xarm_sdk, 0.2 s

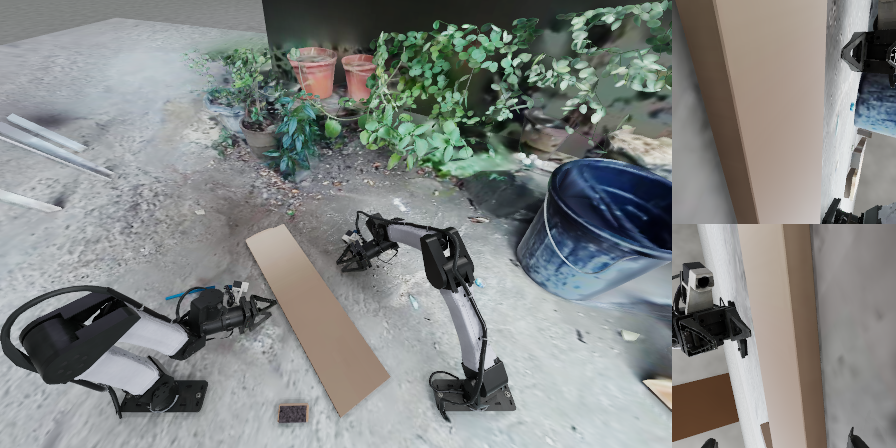R 371 -66 60, -34 87 -35, 8 -35 -94, 55. L 217 159 55, 43 -81 -40, 18 -36 92, 55. Camera -125 -29 823, 67 -1 -74, 0 -100 2
right.set_servo_cartesian([370.7, -65.8, 59.6, -110.5, 2.9, 20.5])
right.set_gripper_position(512)
left.set_servo_cartesian([216.8, 158.8, 54.8, 113.7, -0.3, 28.0])
left.set_gripper_position(513)

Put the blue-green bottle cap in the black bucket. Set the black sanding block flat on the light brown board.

right.set_servo_cartesian([389.4, -104.0, 66.8, -115.1, -2.5, 17.0])
right.set_gripper_position(513)
left.set_servo_cartesian([203.2, 140.9, 71.3, 116.6, -10.7, 21.1])
